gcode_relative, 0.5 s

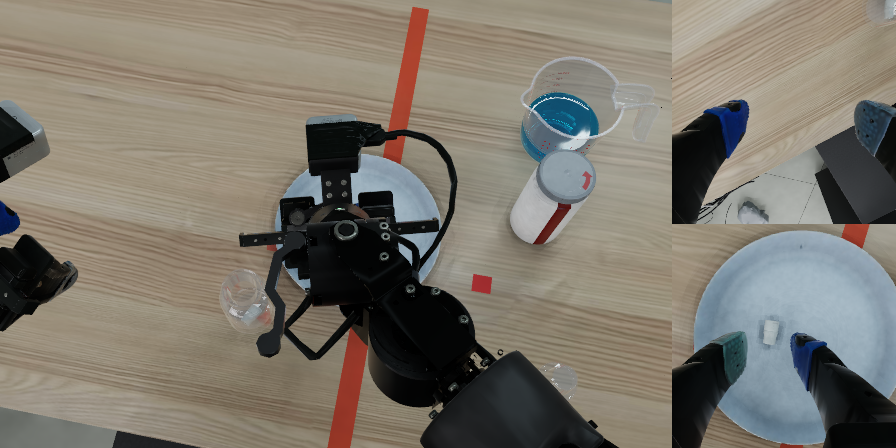R 311 35 54, 53 12 -84, 23 -97 0, 27. L 207 257 152, 25 -26 -93, -52 -85 9, 66. Camera 57 -6 656, 38 6 -92, 15 -99 0

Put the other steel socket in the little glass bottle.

T1 G91 G1 X3.5 Y2.1 Z-31.1 A-0.1 B0.4 C1.8 S25.9
T2 G91 G1 X0.0 Y0.0 Z0.0 A0.0 B0.0 C0.0 S64.5
